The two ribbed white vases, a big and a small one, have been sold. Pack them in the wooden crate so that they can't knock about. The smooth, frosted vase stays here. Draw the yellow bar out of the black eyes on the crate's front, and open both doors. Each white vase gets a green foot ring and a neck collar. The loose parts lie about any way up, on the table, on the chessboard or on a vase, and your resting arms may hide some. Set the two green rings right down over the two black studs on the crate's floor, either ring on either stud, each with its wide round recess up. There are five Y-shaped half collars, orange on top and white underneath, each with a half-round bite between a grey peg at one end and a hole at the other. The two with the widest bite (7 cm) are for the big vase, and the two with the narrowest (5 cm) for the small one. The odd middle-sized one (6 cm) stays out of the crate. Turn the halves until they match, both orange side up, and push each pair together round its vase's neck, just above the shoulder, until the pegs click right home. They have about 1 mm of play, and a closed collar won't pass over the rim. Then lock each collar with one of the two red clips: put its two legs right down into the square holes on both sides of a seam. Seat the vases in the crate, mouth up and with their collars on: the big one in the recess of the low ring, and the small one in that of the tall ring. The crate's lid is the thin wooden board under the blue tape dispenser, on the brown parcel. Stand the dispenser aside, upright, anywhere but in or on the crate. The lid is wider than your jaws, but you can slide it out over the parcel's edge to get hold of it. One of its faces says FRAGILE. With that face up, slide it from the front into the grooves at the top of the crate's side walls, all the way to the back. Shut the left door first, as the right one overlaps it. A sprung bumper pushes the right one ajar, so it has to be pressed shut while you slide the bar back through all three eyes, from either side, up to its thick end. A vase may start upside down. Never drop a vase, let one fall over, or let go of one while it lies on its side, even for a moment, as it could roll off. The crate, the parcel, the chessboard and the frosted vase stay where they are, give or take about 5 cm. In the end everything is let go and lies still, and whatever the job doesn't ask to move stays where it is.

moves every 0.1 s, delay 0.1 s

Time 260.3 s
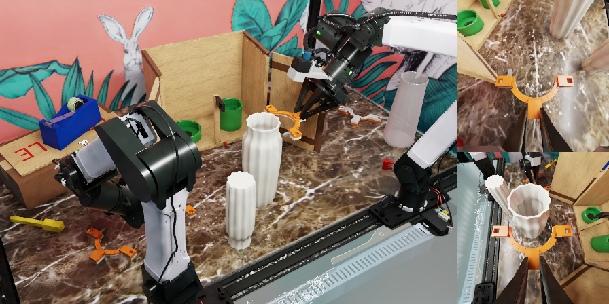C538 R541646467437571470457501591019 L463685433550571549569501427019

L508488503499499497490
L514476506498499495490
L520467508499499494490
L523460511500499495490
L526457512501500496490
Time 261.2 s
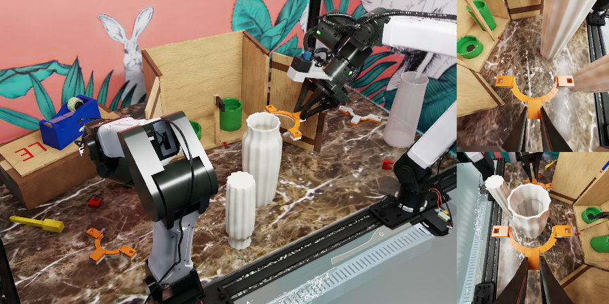C538 R541646467437571470457501591019 L474670437554571546565499424019

L531461512501504500490
L531463512500505501490
L530466512498507501490
L529469512498507501490
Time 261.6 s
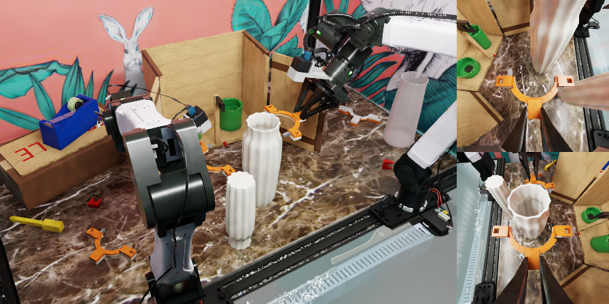C538 R541646467437571470457501591019 L485660441558570541558499419019

L523472511498507501490
L517477509497505501490
L513480508498504501490
L511482506499503502490
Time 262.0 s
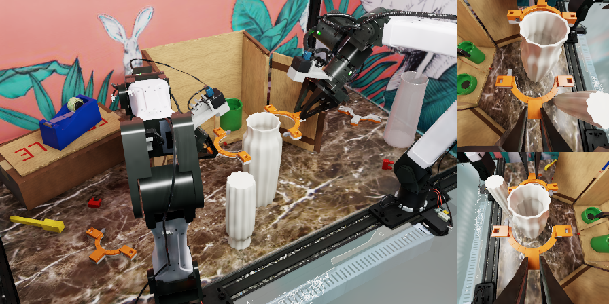C538 R541646467437571470457501591019 L493653445561571534551498414019

L509484504499503502490
L506487504
R499500499 L505488505500502501490
R497500498 L506490505
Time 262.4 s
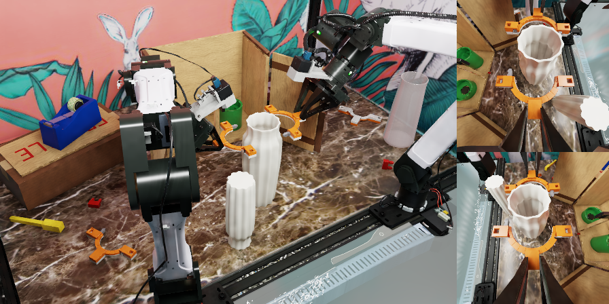C538 R541646467437571470457501591019 L495650446561573531548497412019

R496500498 L508489506502503501490
R494500498 L509488506503503501490
R494500498 L508488506503503501490
R495500498 L505490506
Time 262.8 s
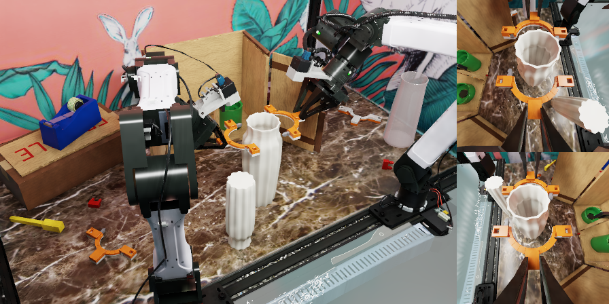C538 R540646467437571469458502591019 L498649446562573529545497411019

R496500500 L503491505
R497500500 L501492504
R497501500 L501492504
R498501500 L501492504
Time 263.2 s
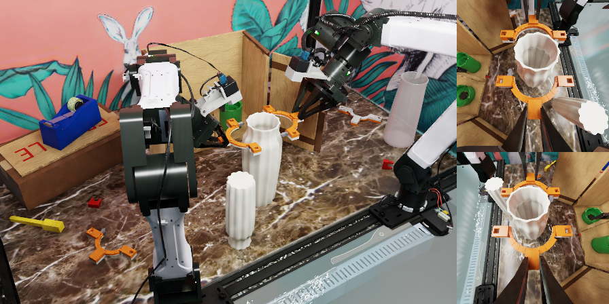C538 R539646467437571469458502591019 L498648447562573528544497410019

R498501500 L501492504
R498501500 L501492504
R498501500 L501492504
R498501500 L501492504
R498501500 L501492504
R498501500 L502493503
L501496502
L501498501
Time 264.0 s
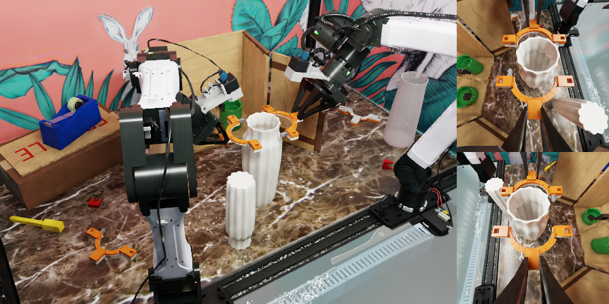C538 R539646467436571469458501591019 L498647448562573529544499410019

hold
hold
hold
hold
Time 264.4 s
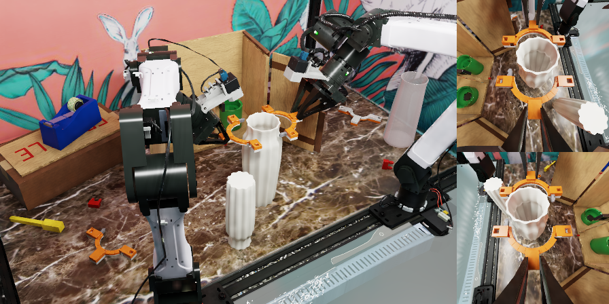C538 R539646467437571470458501591019 L499647448562573529544499410019

hold
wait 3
R497498497500500501490 L503499503502499500490
R495496494500501502490 L506498507504499500490
R493497492 L509498506503499499490
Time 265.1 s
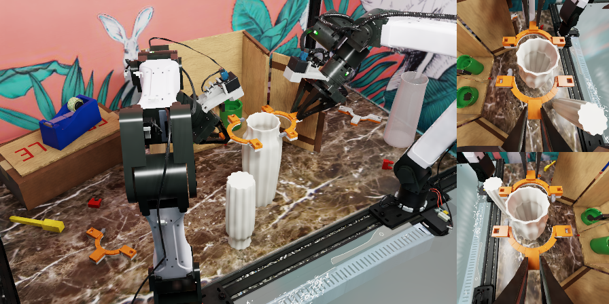C538 R538646466437571470458501591019 L499646448562573529544499410019

R493498493500501502490 L509498504
R496499495 L506499501
R498501496 L505501500
R498502495500500501490 L504501499501500500490
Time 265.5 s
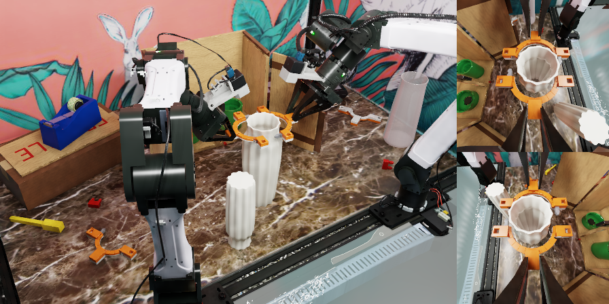C538 R536645464436570470457500590019 L502646449563572530544499410019

R498502495 L504502498
R499502497 L503502498
R499503498 L502502499500499500490
R499503498 L502503499
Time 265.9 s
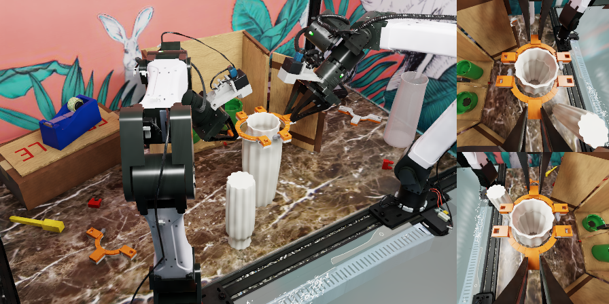C538 R535645463435570469457500590019 L503646449563572530544499410019

R499504498 L502503499
R499505498 L502503499
R500505499 L501503499
R501506499 L501503499
